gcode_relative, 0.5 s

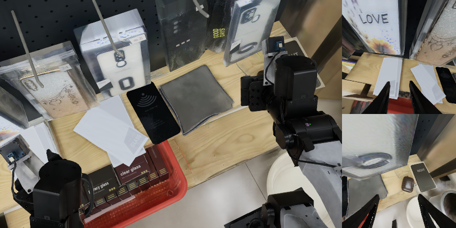R 282 -337 152, 70 -30 -65, -33 -94 7, 80. L 291 160 185, 84 15 -53, 19 -98 2, 40. Camera 51 -4 801, 34 -15 -93, -41 -91 0

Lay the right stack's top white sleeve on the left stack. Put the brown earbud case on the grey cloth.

T1 G91 G1 X6.0 Y-18.7 Z-43.7 A-1.1 B-7.2 C-7.4 S79.7
T2 G91 G1 X8.0 Y-40.9 Z-43.0 A-0.6 B-0.9 C5.3 S40.5
